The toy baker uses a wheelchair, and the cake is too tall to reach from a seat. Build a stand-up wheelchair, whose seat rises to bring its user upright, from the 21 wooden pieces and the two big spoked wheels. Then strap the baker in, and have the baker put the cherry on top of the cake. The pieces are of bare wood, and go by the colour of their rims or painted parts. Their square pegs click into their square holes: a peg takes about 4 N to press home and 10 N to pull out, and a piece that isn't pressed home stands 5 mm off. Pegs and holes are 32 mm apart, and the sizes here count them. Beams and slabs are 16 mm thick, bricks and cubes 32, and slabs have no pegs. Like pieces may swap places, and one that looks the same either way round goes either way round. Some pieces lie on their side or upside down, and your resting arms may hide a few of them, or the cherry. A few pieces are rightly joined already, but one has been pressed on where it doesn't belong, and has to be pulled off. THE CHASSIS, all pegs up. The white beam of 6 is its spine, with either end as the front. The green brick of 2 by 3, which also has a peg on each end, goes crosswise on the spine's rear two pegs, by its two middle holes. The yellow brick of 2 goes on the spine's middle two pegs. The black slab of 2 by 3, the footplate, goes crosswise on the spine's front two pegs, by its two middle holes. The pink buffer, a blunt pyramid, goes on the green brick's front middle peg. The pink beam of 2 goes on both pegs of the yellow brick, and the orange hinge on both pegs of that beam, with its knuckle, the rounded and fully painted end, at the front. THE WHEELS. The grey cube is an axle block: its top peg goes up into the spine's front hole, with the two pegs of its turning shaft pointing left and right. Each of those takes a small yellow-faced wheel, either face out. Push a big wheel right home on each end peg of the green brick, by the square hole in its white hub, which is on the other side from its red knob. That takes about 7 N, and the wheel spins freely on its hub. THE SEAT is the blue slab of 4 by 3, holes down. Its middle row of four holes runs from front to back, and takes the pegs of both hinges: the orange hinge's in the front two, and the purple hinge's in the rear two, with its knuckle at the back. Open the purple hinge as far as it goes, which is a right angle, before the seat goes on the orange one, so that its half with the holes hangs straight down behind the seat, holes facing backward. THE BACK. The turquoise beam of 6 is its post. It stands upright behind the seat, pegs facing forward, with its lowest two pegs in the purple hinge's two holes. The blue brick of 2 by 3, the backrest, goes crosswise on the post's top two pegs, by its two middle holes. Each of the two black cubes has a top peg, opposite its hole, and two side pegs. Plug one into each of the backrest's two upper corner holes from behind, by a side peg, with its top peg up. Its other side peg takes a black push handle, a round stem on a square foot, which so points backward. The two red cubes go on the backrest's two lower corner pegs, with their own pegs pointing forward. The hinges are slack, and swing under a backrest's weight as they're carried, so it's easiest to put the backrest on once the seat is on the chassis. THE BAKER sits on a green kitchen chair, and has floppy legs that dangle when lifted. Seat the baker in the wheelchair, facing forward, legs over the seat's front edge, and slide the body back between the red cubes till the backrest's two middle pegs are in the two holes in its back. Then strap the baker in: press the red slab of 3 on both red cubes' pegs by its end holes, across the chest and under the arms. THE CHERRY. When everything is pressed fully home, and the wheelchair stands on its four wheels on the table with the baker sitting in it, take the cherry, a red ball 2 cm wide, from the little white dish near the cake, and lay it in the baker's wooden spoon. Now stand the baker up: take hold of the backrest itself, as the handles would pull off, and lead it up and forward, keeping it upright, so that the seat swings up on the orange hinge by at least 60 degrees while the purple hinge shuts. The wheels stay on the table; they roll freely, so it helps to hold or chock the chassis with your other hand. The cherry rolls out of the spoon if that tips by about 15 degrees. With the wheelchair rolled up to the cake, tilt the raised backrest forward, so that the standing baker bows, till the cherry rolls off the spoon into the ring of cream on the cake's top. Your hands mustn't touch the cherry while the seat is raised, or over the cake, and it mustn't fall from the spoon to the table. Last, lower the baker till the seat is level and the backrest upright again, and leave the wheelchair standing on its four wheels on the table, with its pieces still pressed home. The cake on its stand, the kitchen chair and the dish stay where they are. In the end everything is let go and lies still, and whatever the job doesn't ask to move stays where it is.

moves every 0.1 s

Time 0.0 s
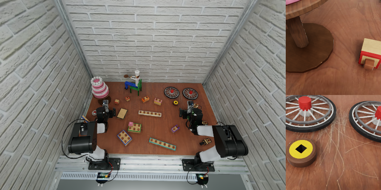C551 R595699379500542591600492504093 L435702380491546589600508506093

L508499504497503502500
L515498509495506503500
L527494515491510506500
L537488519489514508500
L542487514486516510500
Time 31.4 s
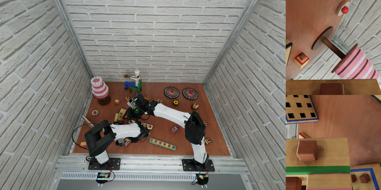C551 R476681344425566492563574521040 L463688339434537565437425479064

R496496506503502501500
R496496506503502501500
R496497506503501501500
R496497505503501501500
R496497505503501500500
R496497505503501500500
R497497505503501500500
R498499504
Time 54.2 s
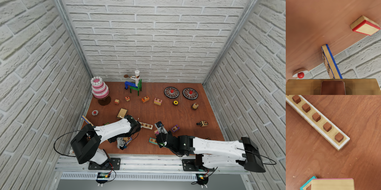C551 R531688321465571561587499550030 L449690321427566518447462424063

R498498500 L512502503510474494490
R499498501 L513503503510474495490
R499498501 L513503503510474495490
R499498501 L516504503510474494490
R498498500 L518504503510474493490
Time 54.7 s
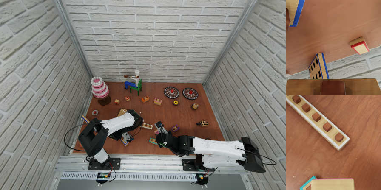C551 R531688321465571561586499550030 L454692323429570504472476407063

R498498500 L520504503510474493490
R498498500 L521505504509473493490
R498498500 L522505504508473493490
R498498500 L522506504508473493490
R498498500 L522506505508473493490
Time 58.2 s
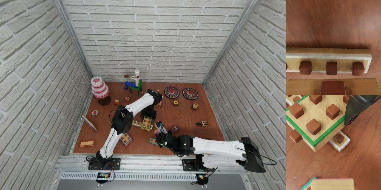C551 R531688321465571561586499550030 L515700348490596476597503474063

L513511502
L513510503501500497490
L513510503501500497490
L513509503501500497490
L513509502501500497490
L513509502501500497490
L513509502501500497490
L512509502500501497490
L512509502500501497490
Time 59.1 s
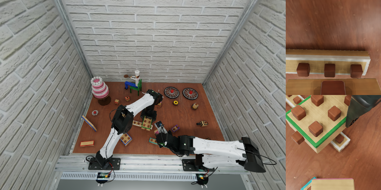C551 R531688321465571561586499550030 L516701348491596475597503475063

L511508502
L510506503501500497490
L509504503501500497490
L509504503501500497490
L509504502
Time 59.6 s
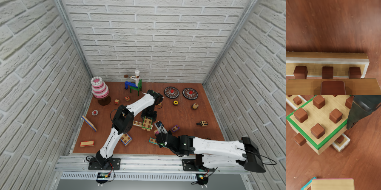C551 R531688321465571561586499550030 L516701348491596475597502475063

L509504502
L508504502
L508504502
L508504502
L508504502
L508504502
L508504502
L508504502
L508504502
L507504502
L506503501
L504501501
L503503502501500499490
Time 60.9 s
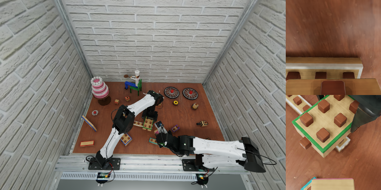C551 R531688321465571561586499550030 L518703349493597475597501475063

L503505502502500498490
L502507502
L502509501
L502507501502501498490
L502508501502501498490
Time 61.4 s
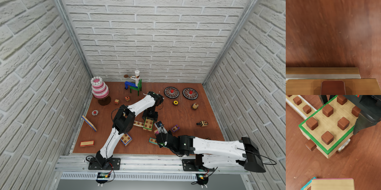C551 R531688321465571561586499550030 L519706349494597477597500475063

L501506500
hold
L501497501
L500497500
L499497499
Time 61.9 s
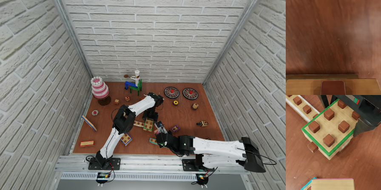C551 R531688321465571561586499550030 L520708350495597477597499474063

L499497499
L499497499
L499497499
L499497499
L499497499
L499497499
L499497499
L499497499
L499496499
L500496500
L500495500
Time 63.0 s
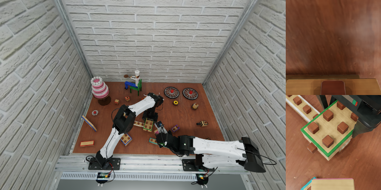C551 R531688321465571561586499550030 L519708349494597477597499474063

L500495500
L500495501
L500495501
L500495501
L500495501
L500495501
L500495501
L500495501
L500495501
L500495501
L500495500
L500496501
L500496501
L500498500
L500498500
L500498500
L500498500
L499500500
L498501499
L498501500
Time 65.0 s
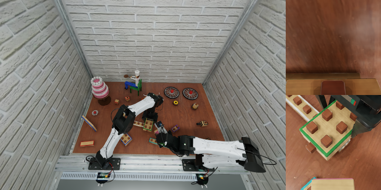C551 R531688321465571561586500550030 L519708349494597477597499474063

hold
hold
hold
hold
L499501501
L499502501
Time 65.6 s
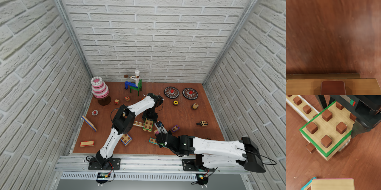C551 R531688321465571561586500550030 L519708349495597478596499474063

L499503501
L499503502
L499504502
L499504501
L499505501
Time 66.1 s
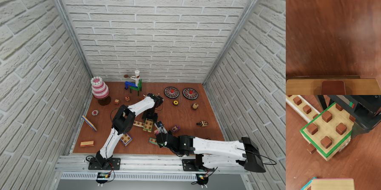C551 R531688321465571561586500550030 L519709349495597478596499474063

L499506501
L499506501
L499507502
L499506502
L499506501
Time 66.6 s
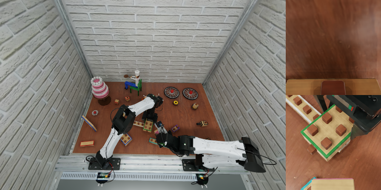C551 R531688321465571561586500550030 L519710349495597478596499474063

L499506501
L499505501
L499505501
L499505501
L499505501
L499505501
L499505501
L499505501
L499504501
L499504501
L500504501
L500504500
L500504500
L500504500
L500504500
L500504500
L500504501
L500504501
L500504501
L500504500
L500504500
L500504500
L500504501
L500504501
L500504500
L500507501
L500510501499500502490
L499514503
L499519504500500503490
L499524505501500503490
L500528505501500504490
L499528505500500504490
L498530506500500504490
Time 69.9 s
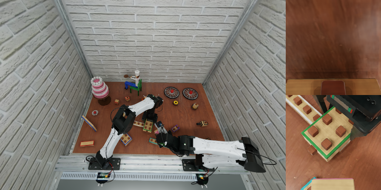C551 R531688321465571561586500550030 L519712349495597478596499474063

L498532507501500504490
L498533507501500505490
L498533506501501504490
L498536507501501505490
L498539508501501505490
L498541508501501505490
L498541508501501505490
L498541508501501505490
L498541508501501505490
L498541508501501505490
L498541508501501505490
L498541508501501505490
L498541508501501505490
L498541508501501505490
L498541508501501505490
L498541508501501505490
L498541508501501505490
L498541508501501505490
L498533506501501504490
L499524504500500503490
L499517502
L500510500499500502490
L500506499
L499502499498500501490
L500503500499500501514
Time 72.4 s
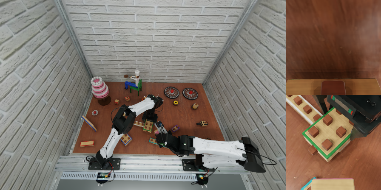C551 R531688321465571561586500550031 L519712349495598478596499474063

L500503500499500501508
L500503500499500501507
L499503500
L499503499
L499503499
L499503499
R499500501501497497490 L499490502
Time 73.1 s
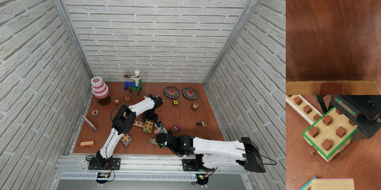C551 R531688321465571561586499550031 L519712349496598479596499474071

R498500501502494494490 L500477505
R497500501502491490490 L494466511498500500500
R497500501502489487490 L484462514498501499500
R496500501502488486490 L475466512496501499500
R497501501502487486490 L466477512496500499506
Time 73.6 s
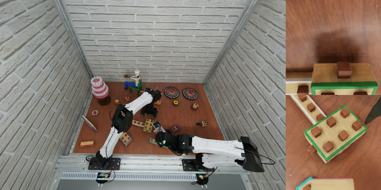C551 R530687322466572561581489558030 L517701356499598481597496474072

R498503500501486485490 L462483512497499499506
R498503500501486485490 L459486513498498498500
R498502499500489488490 L469484509
R498502499500489488490 L470483510501500497500
R498502499500488487490 L468485510503501496500
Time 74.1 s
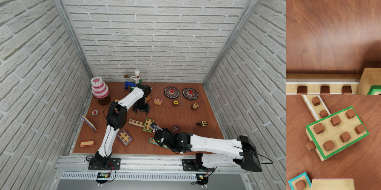C551 R529687323468575558570477568030 L503700363501597478598495479076

R498503499500487486490 L462487512503501496500
R499503499500489488490 L471487512504501496500
R499503499499489488490 L470488516507502497505
R499503499499488487490 L469490515508504497505
R498503499499487486490 L464491516509505498500
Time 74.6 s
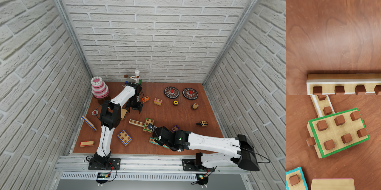C551 R529687323471578556557467575030 L489700367504598479597492479081

R499503498499489489490 L472489516509505498500
R499504498499488488490 L468489519511505500500
R499504499499487487490 L466490520512506501500
R498503499499486486490 L460490521514506502500
R499503498498489489490 L471489517512505502500
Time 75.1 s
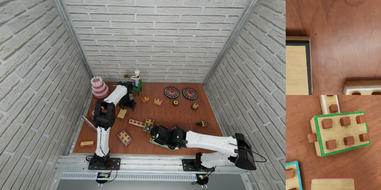C551 R528687324474581553542460582030 L476700373504599488597494475081

R500503498498486487490 L469488518513505503505
R500504499498483485490 L468488518513505504505
R496503502499480482490 L476489514511504503500
R494503504500478480490 L485488511509503502500
R493503507500477479490 L493488508507502502500
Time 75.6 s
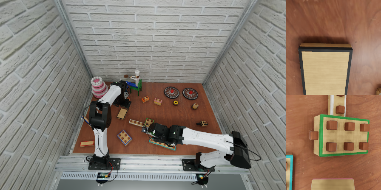C551 R526686326478584550518453587030 L467700377501600497596499472085

R493503509500476478490 L497489505505502501500
R493503510500476478490 L498489503504501501500
R493504509500476478490 L498489502504501501500
R494506509499476478490 L499489502504501501500
R495507509499476478490 L498489502504501501500
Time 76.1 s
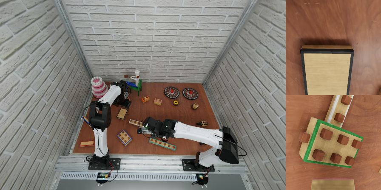C551 R522686332485587548484450585031 L466700378500600498596499471085

R496508510498475478490 L498489502504501500500
R496508510498475478490 L498489502504500500500
R496508509498475478490 L499489502503500500500
R497508508498476478490 L500488503504500500500
R498508507498476478490 L499488503504500501500
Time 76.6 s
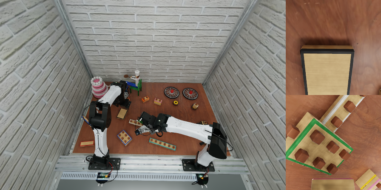C551 R518686337491588546451456575031 L466700378500600498596499471085

R500507508499476477490 L499488503504500501500
R501507508500477476490 L499488503504500501500
R502507509501477476490 L499488503504500500500
R502508509500477475490 L498488503503500500500
R503508509500477475490 L499488503503500500500
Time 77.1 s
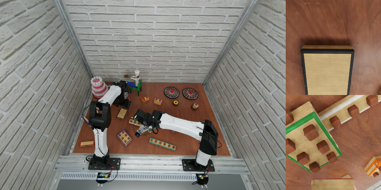C551 R515686342498588547425467557031 L466700378500600498596499471085

R503508509500478474490 L499488503504500500500
R505508509500478474490 L499488503504500501500
R505509509499478474490 L499488503504500501500
R506510509498478474490 L499488503504500500500
R507515506498484479490 L499488503503500500500
